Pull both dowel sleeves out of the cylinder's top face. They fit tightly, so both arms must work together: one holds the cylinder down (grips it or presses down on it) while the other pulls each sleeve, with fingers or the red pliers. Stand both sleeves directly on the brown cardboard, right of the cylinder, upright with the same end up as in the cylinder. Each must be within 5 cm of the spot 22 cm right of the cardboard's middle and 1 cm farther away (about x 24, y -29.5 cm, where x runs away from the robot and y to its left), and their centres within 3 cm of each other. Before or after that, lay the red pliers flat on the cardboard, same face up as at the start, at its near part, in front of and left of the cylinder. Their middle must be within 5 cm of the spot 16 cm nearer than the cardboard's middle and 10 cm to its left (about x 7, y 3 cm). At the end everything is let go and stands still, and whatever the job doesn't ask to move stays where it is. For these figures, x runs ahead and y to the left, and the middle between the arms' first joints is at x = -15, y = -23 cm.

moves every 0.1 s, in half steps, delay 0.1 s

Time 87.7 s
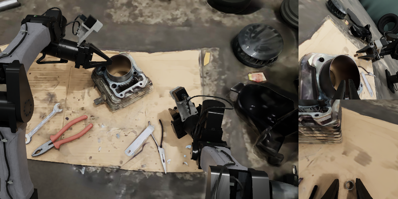C566 R519713337457557570585499553030 L472688365594533490516432429007

R493504496 L495528497499502513500
R498496500 L495528497499502513500
R503474497 L495528497499502513500
R506452492 L495528497499502513500
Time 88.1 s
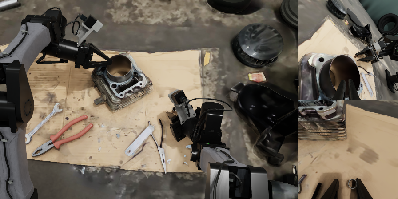C566 R517713336455556569584501554030 L472688365594533490516432429007

R500426498500492498500 L495528497499502513500
R491398506501484498500 L495528497499502513500
R470388530501470498500 L495528497499502513500
R453392544501460498500 L495528497499502513500
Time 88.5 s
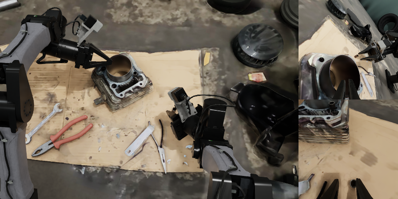C566 R516701340450555566579498561030 L472688365594533490516432429007

R438416543496454499500 L495528497499502513500
R428446533489450498500 L495528497499502513500
R433490512482458500500 L495528497499502513500
R432508506477458499500 L495528497499502513500
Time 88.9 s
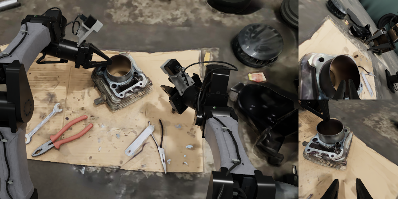C566 R509689350439553559566493575030 L472688365594533490516432429007

R432504510479456499500 L495528497499502513500
R444494513485464499500 L495528497499502513500
R445494509487464499500 L495528497499502513500
R448502498485468499500 L495528497499502513500
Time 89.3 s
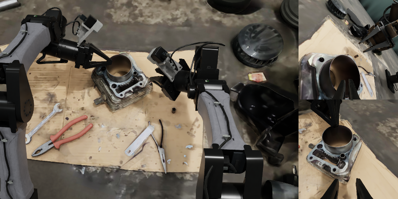C566 R501689356429555544550495587030 L472688365594533490516432429007

R448502506485470499500 L495528497499502513500
R452506499485472499500 L495528497499502513500
R462504488484478500500 L495528497499502513500
R470504486485482499500 L495528497499502513500
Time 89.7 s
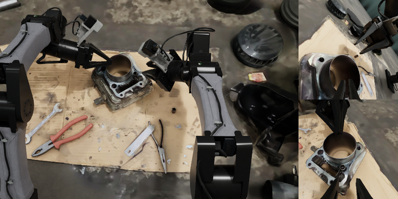C566 R496689360425556536540494591030 L472688365594533490516432429007

R472504486485486499500 L495528497499502513500
R473504488486486501500 L495528497499502513500
R471504488486486501500 L495528497499502513500
R471504488486486501500 L495528497499502513500
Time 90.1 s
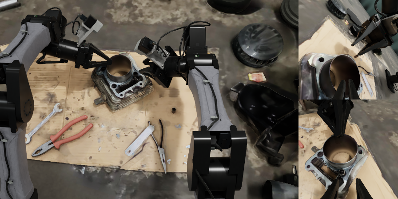C566 R494689362424557532535495594030 L472688365594533490516432429007

R473504488486488501500 L495528497499502513500
R474504486486488501500 L495528497499502513500
R479502480486492501500 L495528497499502513500
R482502477486494501500 L495528497499502513500
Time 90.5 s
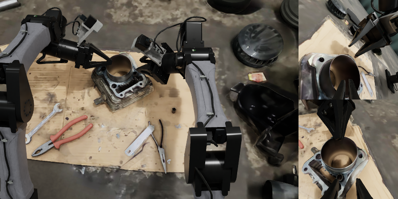C566 R492690364423557528531495595030 L472688365594533490516432429007

R484500477486496501500 L495528497499502513500
R485500479488496501500 L495528497499502513500
R485500479488496501500 L495528497499502513500
R488500482490496500500 L495528497499502513500
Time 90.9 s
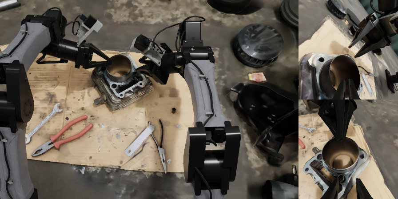C566 R491690363422557527530496595030 L472688365594533490516432429007

R492502485492498500500 L495528497499502513500
R498504490494498499500 L495528497499502513500
R503504495 L495528497499502513500
R502504500 L495528497499502513500
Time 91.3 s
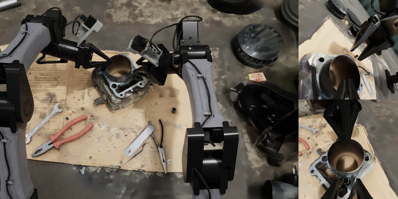C566 R490690361422558524529500596030 L472688365594533490516432429007

L495528497499502513500
L495528497499502513500
L495528497499502513500
L495528497499502513500
L495528497499502513500
R496510501500500500496 L495528497499502513500
R492520502 L495528497499502513500
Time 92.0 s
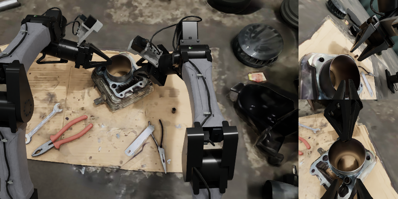C566 R490690361422558523528500596029 L472688365594533490516432429007

R490526500 L495528497499502513500
R488532501 L495528497499502513500
R487536499 L495528497499502513500
R489538498 L495528497499502513500
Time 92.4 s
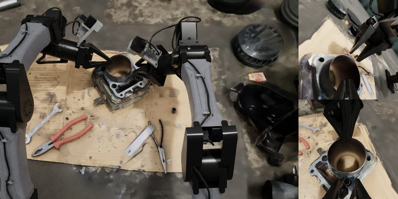C566 R489691361422558523528500596027 L472688365594533490516432429007

R492538500 L495528497499502513500
R492536502 L495528497499502513500
R492536502 L495528497499502513500
R492530500 L495528497499502513500
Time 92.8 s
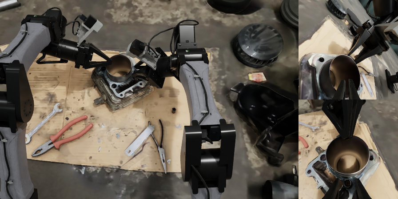C566 R489694361422558523528500596027 L472688365594533490516432429007

R494524499 L495528497499502513500
R494520499 L495528497499502513500
R496520499 L495528497499502513500
R496520499 L495528497499502513500
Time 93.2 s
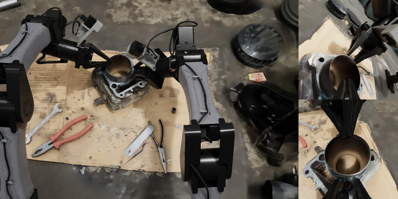C566 R488695361422558523527499596027 L472688365594533490516432429007

R496520499 L495528497499502513500
R498516499 L495528497499502513500
R498510500 L495528497499502513500
R500504502 L495528497499502513500
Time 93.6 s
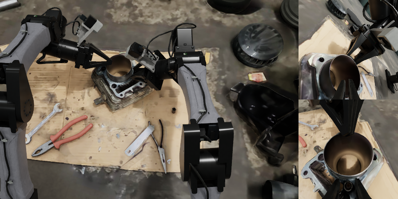C566 R488697360422558522528501596027 L472688365594533490516432429007

L495528497499502513500
L495528497499502513500
L495528497499502513500
L495528497499502513500
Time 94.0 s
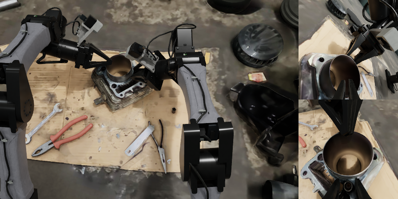C566 R488697361422558522528501596027 L472688365594533490516432429007

R500502500502500500474 L495528497499502513500
R500502500502500500474 L495528497499502513500
R500500498500498500489 L495528497499502513500
R500500498500498500489 L495528497499502513500
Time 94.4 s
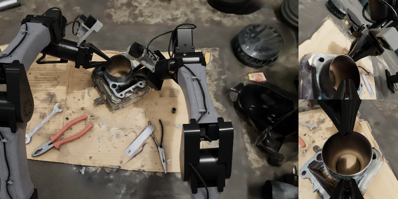C566 R488698361422558523528501596012 L472688365594533490517432429007

R500500498500498500489 L495528497499502513500
L495528497499502513500
L495528497499502513500
L495528497499502513500
L495528497499502513500
L495528497499502513500
L495528497499502513500
L495528497499502513500
L495528497499502513500
L495528497499502513500
L495528497499502513500
L495528497499502513500
L495528497499502513500
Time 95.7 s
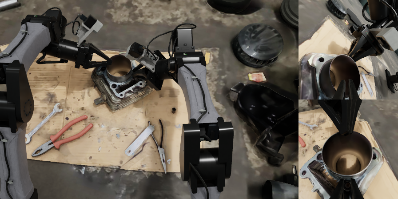C566 R488698361422558523528500596012 L472688365594533490517432429007

L495528497499502513500
L488554493494504520500
R500500500 L483580490492504529500
R497482505505498503490 L483580490492504529500
R494462508510498506490 L483580490492504529500
R488434509517494512490 L481590488491506533500
R482404512525492517490 L478598487490506535500
R479378515532490521490 L476606485488506538500
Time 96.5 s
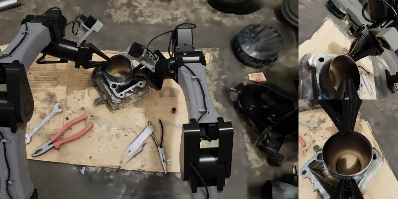C566 R488697361422558522528501596012 L472688365594533490517432429007

R475348516539486526490 L476606485488506538500
R475350516539488526490 L476606485488506538500
R475352514539488526490 L476606485488506538500
R475352514539488526490 L476606485488506538500
R475352514539488526490 L476606485488506538500
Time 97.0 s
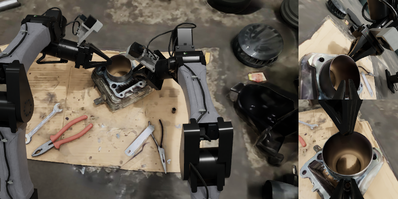C566 R488697361422558522527501596012 L472688365594533490517432429007

R475352514539488526490 L476606485488506538500
R475352514539488526490 L476606485488506538500
R475354514539488526490 L476606485488506538500
R475356514539488526490 L476606485488506538500
R477358514538488524490 L476606485488506538500
R477360514537488524490 L476606485488506538500
R473336515544486529490 L476606485488506538500
R472340513543486527490 L476606485488506538500
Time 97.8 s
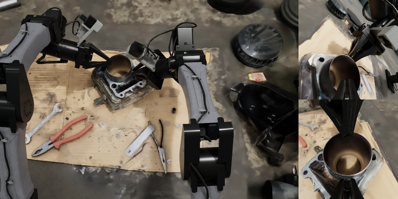C566 R488687363418551525526494596012 L472688365594533490516432429007

R500500500500500500490 L500500500500500500500
R500500500500500500490
R518584506477510489490
R524624507466514485490 L500504500
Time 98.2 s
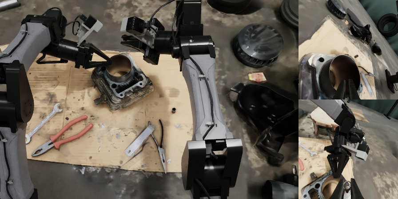C566 R482657364409530529519468593012 L472688365594533490516432429007

R531642509459516481490 L500504500
R531648509456518480490 L500504500
R533650509456520480490 L500504500
R533662509452520478490 L500504500
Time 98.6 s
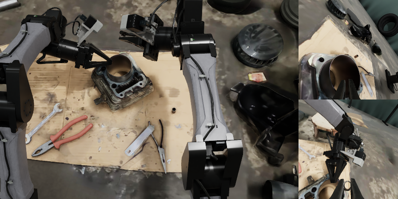C566 R482654364408528529518464592012 L472688365594533490516432429007

R529662508452520478490 L500504500
R526646506456518480490 L500504500
R525630509460516481490 L500504500
R522604507469514483490 L500504500
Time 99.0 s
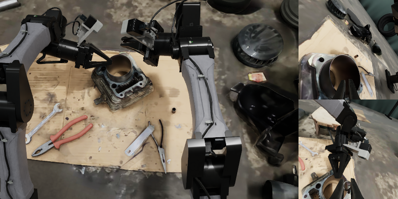C566 R483667364410535527519476595012 L472688365594533490516432429007

R520562506482512486490 L500504500
R513520503494508491490 L500504500
R505494505503504495490 L500504500
R501486504 L500504500
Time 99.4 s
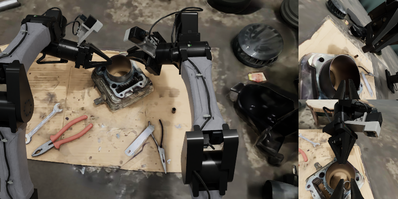C566 R485677365414544528523484596012 L472688365594533490516432429007

R499482502 L500504500
R498482500 L500504500
R498482500 L500504500
R513492487502508501490 L498488500499498504500
R529502473498516500490 L500470500499494506500
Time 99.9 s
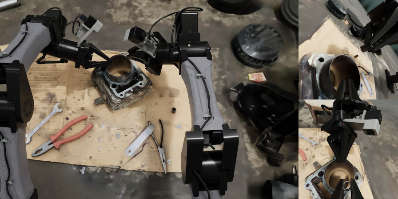C566 R486678364415544528523485596012 L472688365594533490517431429007

R548508458496526501490 L494454501502492508500
R559490463504532499490 L490440500504492509500
R558476476512532499490 L486430503506492509500
R557476480514534499490 L472418504508488506500
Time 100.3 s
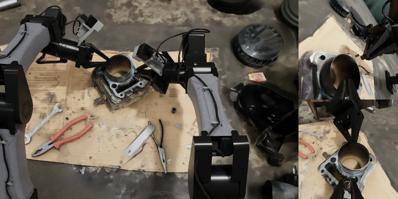C566 R494686353419549533535495593012 L471688365592539491523430432007

R557488478510536498490 L461406507510486506500
R554496475506534499490 L456396506511486504500
R558498476505536497490 L454394507510486500500
R560498476505540497490 L456394504510486498500
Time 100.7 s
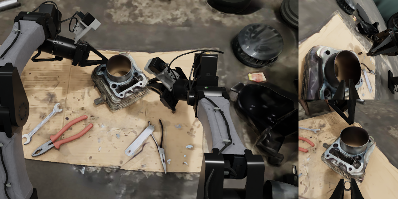C566 R502691346426552543550498587012 L467687366588546495532432433007

R553494479507536496490 L468396503511490493500
R555496481505538497490 L482400500512492491522
R556498483505542497490 L489402498514496489522
R547494489505534497490 L493406497514496489512
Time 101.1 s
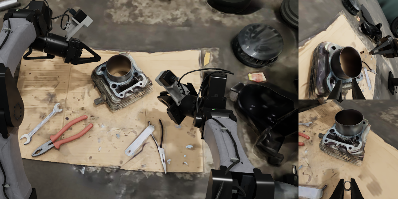C566 R510696338436556553564501577012 L463685366587549497535433435029

R543494492507528496490 L496408499514496489521
R539490499512520497490 L496408499514496489520
R539496491510518498490 L496408499514496489511
R533496492510514498490 L496414501514498489500
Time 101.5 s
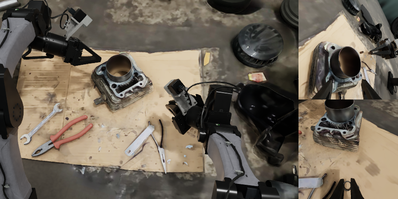C566 R516700334443559557572502569012 L463682366587549498536434434049

R524486498512510499490 L500434500510498489500
R517482504514508499490 L503464497504500489500
R515482505514508499490 L505492495498502492500
R515484503514508499490 L503506497
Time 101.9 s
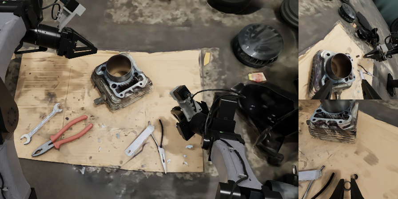C566 R519702332445560559575503567012 L462672366589545502534436431049

R515484503512508499490 L502508500
R515484505512508497490 L501510504
R516482507512508497490 L501512504
R514482507514506497490 L499512504
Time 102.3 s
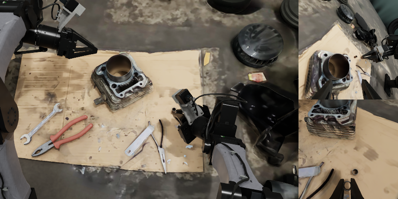C566 R520704330447560560576503565012 L462672366590544501533435431049

R512480507512506499490 L501512504
R509476510514504499490 L501512504
R507474511514504499490 L501512504
R505474511512504499490 L501512504
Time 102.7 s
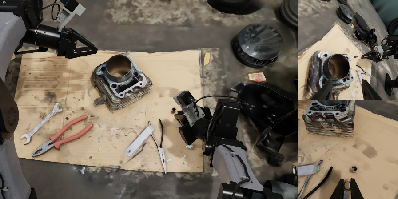C566 R521705330447560560577502564012 L462672366590544501533435431049

R505474511512504499490 L500510502
R505474511512502499490 L500506502
R504478509510502500490
R504486507506502499490
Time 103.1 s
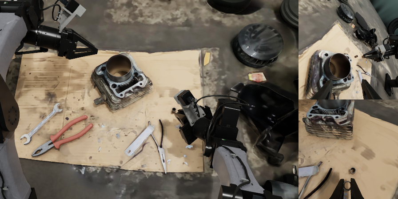C566 R521702331448558563577500564012 L462673366590544501533435432049

R501496504
hold
hold
hold
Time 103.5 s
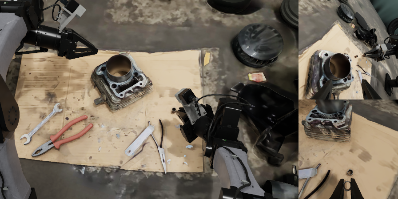C566 R522701332449557564578498563012 L462673366590544501533435432049

hold
R499518504
R501536512496500501490
R501548512
R501562512492500502490
R500562508492500502490
R499554504
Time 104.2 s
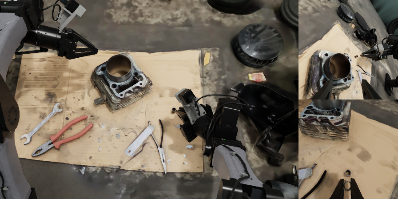C566 R522706333449557564578499563012 L462673366590544501533435432049

R499546502
R498546500
R498546499494498501490
R497548497494498501490
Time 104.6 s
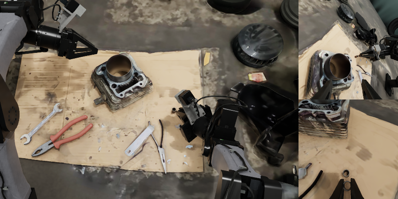C566 R522709334449556565578498563012 L462673366590544501533435431049

R497542495492498502490
R497536495492498502490
R497532495494498501490
R497530495494498501490
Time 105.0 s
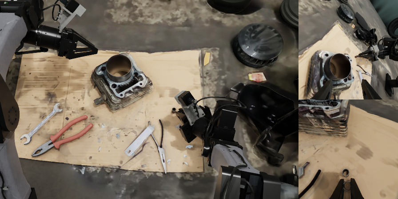C566 R522710334449557565578498563012 L462673366590544501533435431049

R497530495494498501519
R496532493492498502519
R496528493492498502516
R497516495
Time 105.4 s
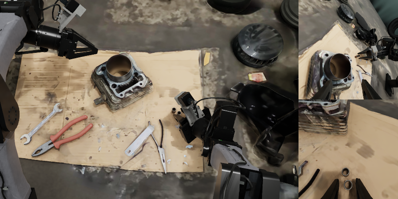C566 R522713334449558564578500563030 L462673366590544501533435431049

R498506499
hold
R501480496
R503460493
R507434488
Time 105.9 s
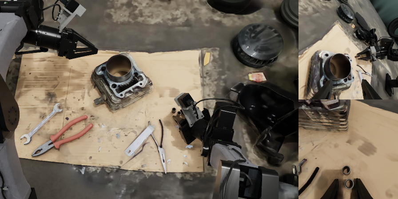C566 R522714333449559562578501563030 L462673366590544501533435431049

R513406485
R520380481506498499514
R525372476506498499514
R523388474504498499514
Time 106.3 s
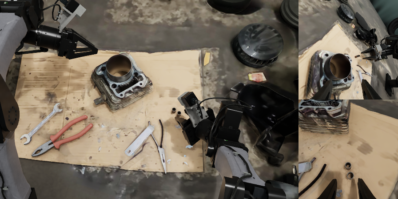C566 R525703330450559563579501562043 L462673366590544501533435431049

R518408473502496501507
R507438478
R501458485
R496464493
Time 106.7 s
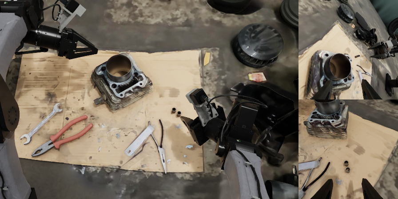C566 R528696327450560563579502562049 L462673366590544501533435431049

R496460499
R499458502506498499500
R499456502508498498500
R499460504508498498500
